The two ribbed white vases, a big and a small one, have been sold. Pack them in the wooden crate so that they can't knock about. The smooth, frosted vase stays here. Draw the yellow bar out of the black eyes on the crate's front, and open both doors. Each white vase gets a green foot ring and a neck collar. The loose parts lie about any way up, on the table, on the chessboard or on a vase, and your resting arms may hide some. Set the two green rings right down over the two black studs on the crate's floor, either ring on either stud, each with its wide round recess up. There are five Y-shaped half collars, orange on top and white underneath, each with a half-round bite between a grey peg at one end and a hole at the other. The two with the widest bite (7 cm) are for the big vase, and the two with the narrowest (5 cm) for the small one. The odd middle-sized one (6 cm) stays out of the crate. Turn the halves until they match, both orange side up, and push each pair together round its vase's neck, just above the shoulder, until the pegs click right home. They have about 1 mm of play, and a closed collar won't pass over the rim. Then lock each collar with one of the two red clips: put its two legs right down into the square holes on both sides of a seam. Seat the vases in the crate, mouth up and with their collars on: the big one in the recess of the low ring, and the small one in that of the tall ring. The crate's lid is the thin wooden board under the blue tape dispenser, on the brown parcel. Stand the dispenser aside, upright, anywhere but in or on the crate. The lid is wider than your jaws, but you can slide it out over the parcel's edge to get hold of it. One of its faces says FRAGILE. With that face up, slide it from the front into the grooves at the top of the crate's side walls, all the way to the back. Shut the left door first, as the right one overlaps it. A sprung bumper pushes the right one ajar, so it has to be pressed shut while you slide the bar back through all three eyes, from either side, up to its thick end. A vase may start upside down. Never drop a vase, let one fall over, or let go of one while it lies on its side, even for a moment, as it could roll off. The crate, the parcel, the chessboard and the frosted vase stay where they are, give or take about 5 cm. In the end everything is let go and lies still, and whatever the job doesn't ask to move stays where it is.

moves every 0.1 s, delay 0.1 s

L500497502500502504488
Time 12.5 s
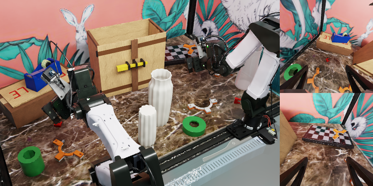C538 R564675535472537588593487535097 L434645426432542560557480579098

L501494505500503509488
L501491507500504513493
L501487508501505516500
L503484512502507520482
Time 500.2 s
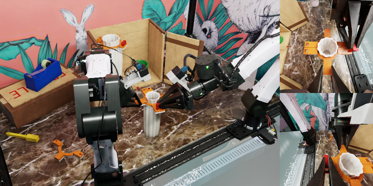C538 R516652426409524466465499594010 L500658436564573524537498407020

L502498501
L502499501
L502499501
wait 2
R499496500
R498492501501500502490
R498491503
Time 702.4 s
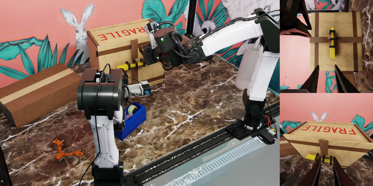C538 R503638494447527580583500555029 L484655474508499600500600501040

R490498497499496501500 L488501502498495500500
R491498497499496501500 L489501501499496500500
R491498497499497501500 L489499501500496500500
R491498497500497501500 L489499501500496500500
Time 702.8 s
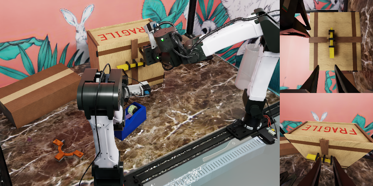C538 R503638494446527580583500556029 L483655474508500600500600500040

R491498497500497501500 L489499501500496500500
R491498498500497501500 L489499501500496500500
R492499498499497500500 L490499501500496500500
R492499498499497500500 L492499501500496500500
R492499497499497500500 L495499501
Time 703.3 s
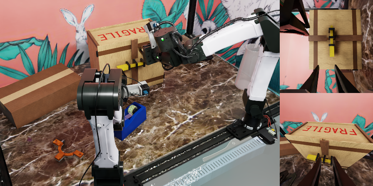C538 R503638494446526580583501556029 L482655475506500600500600500040

R492500497499497500500 L496499501
R492499497499497500500 L497499501
R492499498499497500500 L497499501
R492499498499497500500 L498499501
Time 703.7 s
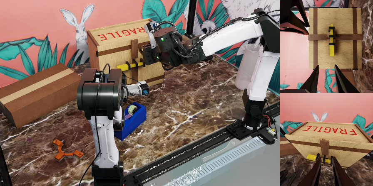C538 R503638494446526580583501556029 L481655475505500600500600500040

R492499498499497500500 L498499501
R492499497499497500500 L498499501
R492499497499497500500 L498499501
R493500497 L498499501
R494500498 L498499501
R494500498
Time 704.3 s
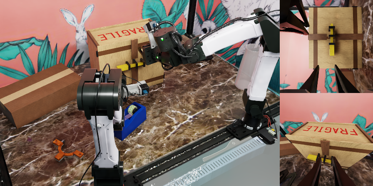C538 R503638494445527580583501556029 L481655475504500600500600500040

R494499498
R494499498
R494499498
R494499498
R494499498
R495500499
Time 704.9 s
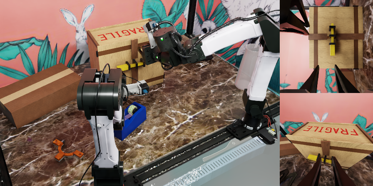C538 R502638494445527579582501557029 L481655475504500600500600500040

R498501499
hold
hold
hold
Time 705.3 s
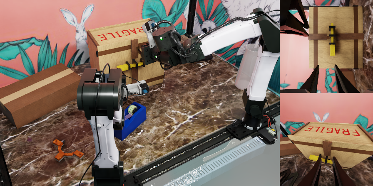C538 R501638493444527578582502558029 L481655475503500600500600500040

hold
hold
hold
hold
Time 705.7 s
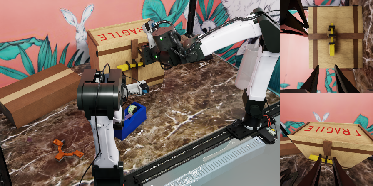C538 R501638493444527578582501558029 L481655475503500600500600500040

hold
hold
hold
hold
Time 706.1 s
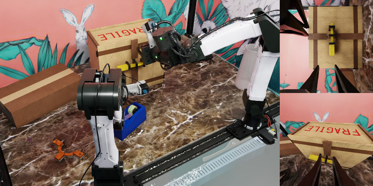C538 R501638493444527578582501558029 L481655475503500600500600500040

hold
hold
hold
hold
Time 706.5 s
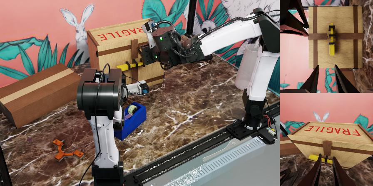C538 R501638493444527578582501558029 L481655475503500600500600500040

done
